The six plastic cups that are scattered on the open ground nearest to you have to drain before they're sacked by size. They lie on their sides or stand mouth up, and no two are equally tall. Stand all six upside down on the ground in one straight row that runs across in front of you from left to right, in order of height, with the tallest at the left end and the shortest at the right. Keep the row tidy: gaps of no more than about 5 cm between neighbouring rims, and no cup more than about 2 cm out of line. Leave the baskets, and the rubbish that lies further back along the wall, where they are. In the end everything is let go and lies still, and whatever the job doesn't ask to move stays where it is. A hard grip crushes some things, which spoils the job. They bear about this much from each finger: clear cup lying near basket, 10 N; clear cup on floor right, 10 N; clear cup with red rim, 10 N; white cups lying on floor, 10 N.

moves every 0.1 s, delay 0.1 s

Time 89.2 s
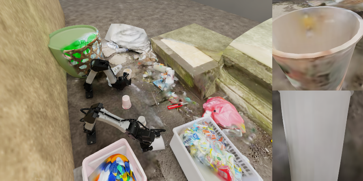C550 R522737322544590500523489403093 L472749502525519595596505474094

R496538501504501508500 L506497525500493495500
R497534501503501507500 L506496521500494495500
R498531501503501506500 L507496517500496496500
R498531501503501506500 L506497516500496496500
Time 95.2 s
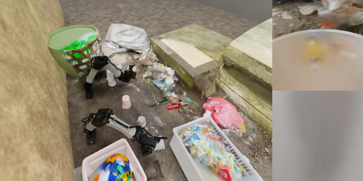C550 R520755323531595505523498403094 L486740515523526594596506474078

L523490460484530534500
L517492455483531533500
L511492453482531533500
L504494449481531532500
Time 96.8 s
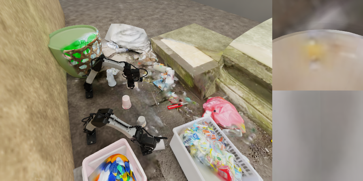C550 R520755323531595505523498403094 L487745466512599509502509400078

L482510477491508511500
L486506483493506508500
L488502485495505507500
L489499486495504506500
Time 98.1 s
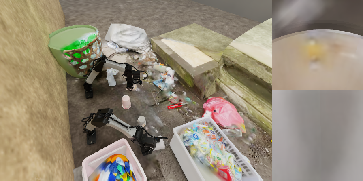C550 R520755323531595505523498403094 L484748463505600502496502400078

L490499488496503505500
L490498488496503505500
L490498488497503504500
L490498488497503504500
L490499488497503505500
L490499489497503504500
L490499489497503504500
L490498489497503505500
L490498489497503504500
L490498489497503504500
L490499489497503505500
L490498489497503504500
L490498489497503504500
L490501488496503505500
L490504487496504506500
L489506486496504507500
L489508485495504507500
L490508484495504507500
L490506484495504506500
L491506485495504507500
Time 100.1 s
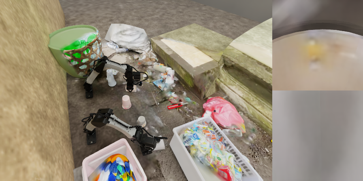C550 R520755323531595505523498403094 L483751462502600501495501400078

L491506486495504506500
L491506487496504506500
L490506488496504507500
L490507488496504507500
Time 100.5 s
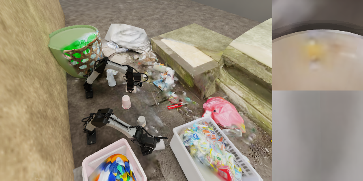C550 R520755323531595505523498403094 L483754461500600500495500400078

L490507488496504507500
L489506488496503507500
L489509488496503507500
L488511488496503508500
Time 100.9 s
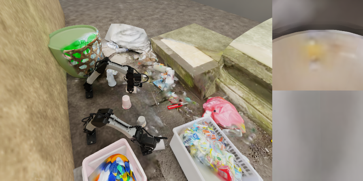C550 R520755323531595505523498403094 L484755461499600500495500400078

L500500500500500500500
hold
L500496499
L499496497
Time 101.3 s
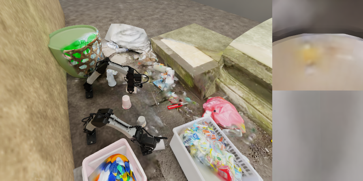C550 R520755323531595505523498403094 L485756461499600500495500400077

L497496497
L497496497
L497496497
L496496497499501501517
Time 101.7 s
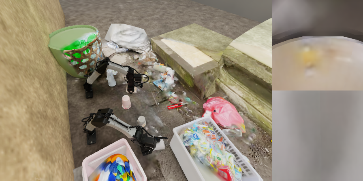C550 R520755323531595505523498403094 L485756461500600500495500400077

L496496497499501501517
L496496496499501501510
L496496496
L496496496
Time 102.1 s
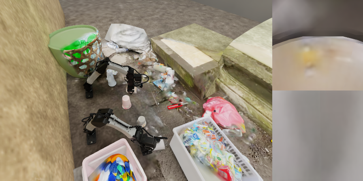C550 R520755323531595505523498403094 L485756461500600500495500400094

L496496496
L496490496499501499500
L496484497499501498500
L496481498499501491500
L496478498498501485500
L498476498497501478500
L508475498497501473500
L512479497497502470500
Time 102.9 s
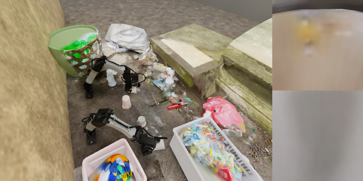C550 R520755323531595505523498403094 L480755461507600500495501400094

L515482497496502470500
L515484497496503469500
L517483497496503468500
L517481497496503467500
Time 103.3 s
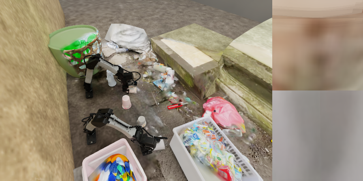C550 R520755323531595505523498403094 L477755461528596499495501400094

L519480496496503467500
L519479496496504466500
L519478496496504466500
L518477497496504466500
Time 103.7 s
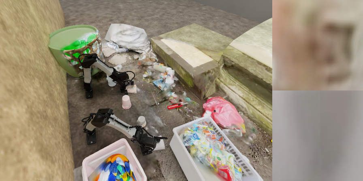C550 R520755323531595505523498403094 L476758461548588497495500400094

L519475497496504466500
L519475496497504468500
L517476496498504472500
L516478496498504477500
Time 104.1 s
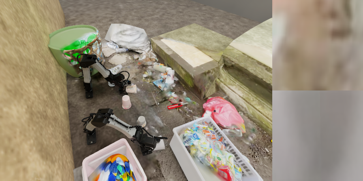C550 R520755323531595505523498403094 L476759462566575495494499400094

L515480496499503481500
L514482497499503485500
L510487496499503489500
L506491496499503493500
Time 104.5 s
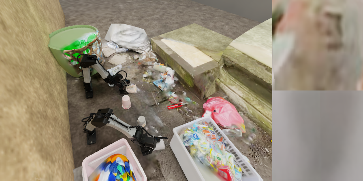C550 R520755323531595505523498403094 L479756462575566495493499400094

L504493496499503494500
L503494496499503495500
L503495496499503495500
L502495496499503496500
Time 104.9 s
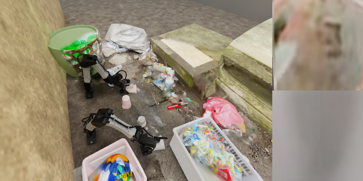C550 R520755323531595505523498403094 L480755462577564495493500400094

L502496496499503496500
L502496496499503496500
L502496496499503496500
L502496496499503496500
L502496496499503496500
L502496496499503496500
L502496497499503497500
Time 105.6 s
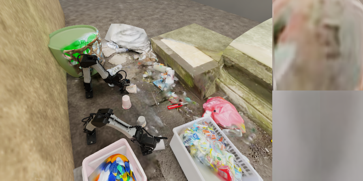C550 R520755323531595505523498403094 L480755461577563494493499400094

L502496498499502498500
L501497499
L501498499
L501498499
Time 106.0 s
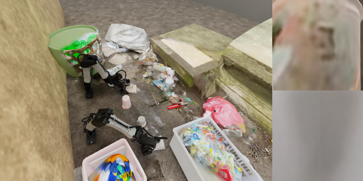C550 R520755323531595505523498403094 L480755461578562492491498400094

L501498500
L501498500
L501498500
L501498500
L501498500
L501498500
L501498500
L501498500501500499495
L501498500501500499495
L500498500501500499495
L500499500500500499495
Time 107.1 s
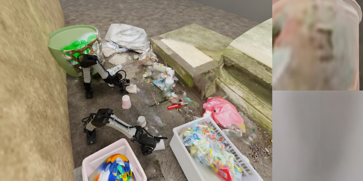C550 R520755323531595505523498403094 L480754461579561492491499400089

L500499500500500500495
L499500500500500500495
L499500500500500500495
L499500500500500500495
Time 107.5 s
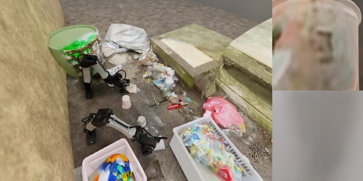C550 R520755323531595505523498403094 L480754461579561492491499400082

L499500500500500500495
L499500500500500500495
L499500500500500500495
L499500500500500500495
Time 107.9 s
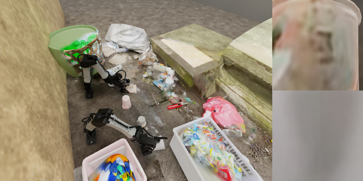C550 R520755323531595505523498403094 L480754461579561492491499400075

L499500500500500500495
L500500500500500500495
L500499500500500500495
L500499500500500500495
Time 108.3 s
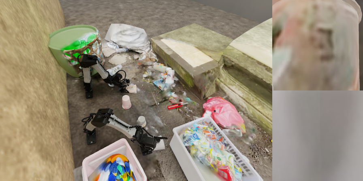C550 R520755323531595505523498403094 L480754461579561492491499400068

L500499500500500500495
L500499500500500500495
L500499500500500500495
L500499500500500500495
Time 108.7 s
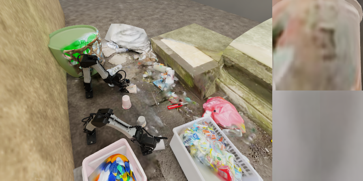C550 R520755323531595505523498403094 L480754461579561492491499400065

L500499500500500500509
hold
L501492500500500498500
L501484500501500496500
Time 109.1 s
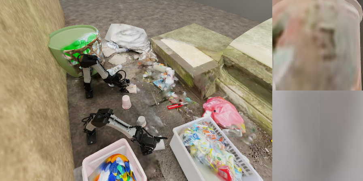C550 R520755323531595505523498403094 L480754461579561492491499400065

L507467498503502495500
L514451496506503495500
L522441491512507498500
L529436487518509502500
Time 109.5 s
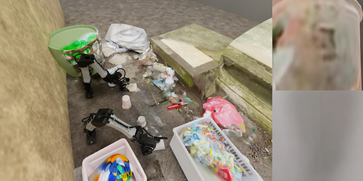C550 R520755323531595505523498403094 L482746461581558492489502401065

L527444479525513507500
L521456475530514512500
L515470474535516516500
L512481475538517518500
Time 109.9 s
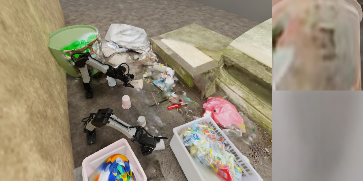C550 R520755323531595505523498403094 L495722453582556491474522406065

L509496474540518520500
L505505474542519521500
L502506473543520520500
L500503473543521518500
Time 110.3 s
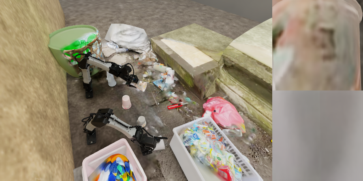C550 R520755323531595505523498403094 L503713442575566495453548426065

L498502473543522517500
L495503473544523517500
L492506473544524517500
L489508473545524517500
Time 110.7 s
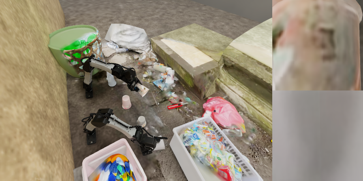C550 R520755323531595505523498403094 L507709429568573503433564462065

L486511475545525517500
L484512476545525516500
L481514477545526516500
L480515477546526516500
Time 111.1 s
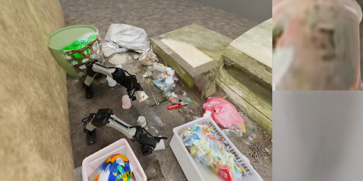C550 R520755323531595505523498403094 L506709416563577512422563506065

L479519477546526515500
L478522478546526515500
L476530481545525515500
L478534482544525513500
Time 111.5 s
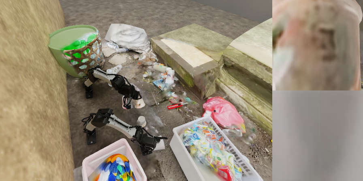C550 R520755323531595505523498403094 L503712404560577522425545548065

L479541489539521511500
L482546493535517509500
L486547499528512507500
L492540500522509504500
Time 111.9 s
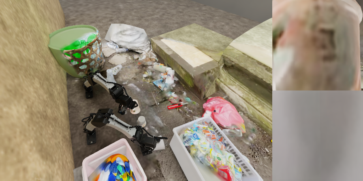C550 R520755323531595505523498403094 L497724397558575532436518574065

L496531501516505502500
L498524502513503501500
L499517502511501500500
L497514503510500501500
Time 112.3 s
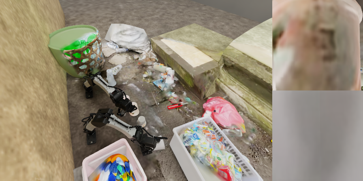C550 R520755323531595505523498403094 L496731397558574535440510579065

L496513504510500501500
L495511503509500501500
L495509503509500501500
L495509504509500501500
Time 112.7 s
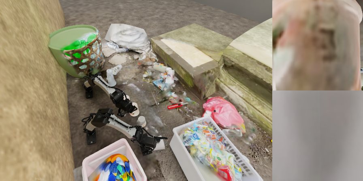C550 R520755323531595505523498403094 L497732396558573535440509580065

L495509504509500501500
L495509504509500501500
L495509504509500501500
L495509504509500501500
L495509504508500501500
L496506503506500501500
L497503504504499501500
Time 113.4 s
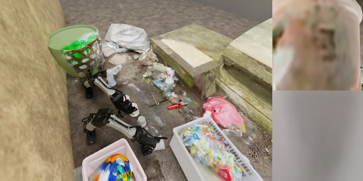C550 R520755323531595505523498403094 L496734396559571538441506580065

L497501504503499501500
L497501504
L497501504
L497500504
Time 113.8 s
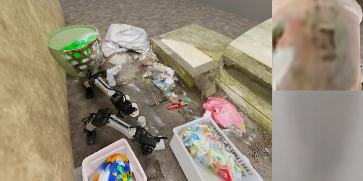C550 R521755323531595505523498403094 L496734396559571539441505580065

L497500504
L497501503
L497501504
L497500504
L497501503
L497501504
L497501503
L497500504
L497503504
L498506504503499502500
L498508504503499503500
L499511504503499503500
L499510504503499503500
L500506504502499502500
L501504504
